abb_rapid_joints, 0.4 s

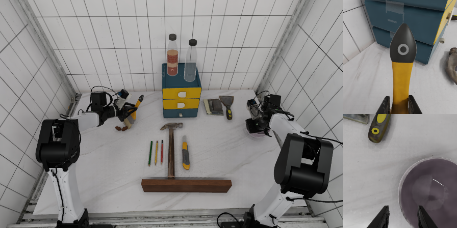R joints -16 101 72 -31 -5 -26, 422 -412 90, 49 -5 -87, 15 -98 14, 36. L joints -1 123 81 8 48 29, 538 166 107, 53 -76 -38, -83 -56 -3, 21. Camera -93 -14 805, 64 -1 -77, -2 -100 0
T_ROB_R: MoveAbsJ [-16.2,101.1,72.1,-31.2,-5.4,-25.6], vmax, fine, tool0;
T_ROB_R: g_MoveTo 36.3;
T_ROB_L: MoveAbsJ [-0.9,123.2,81.2,7.6,48.2,29.2], vmax, fine, tool0;
T_ROB_L: g_MoveTo 20.5;

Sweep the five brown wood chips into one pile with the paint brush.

T_ROB_L: MoveAbsJ [8.9,114.7,72.5,-6.5,54.8,43.9], vmax, fine, tool0;
T_ROB_L: g_MoveTo 0.0;
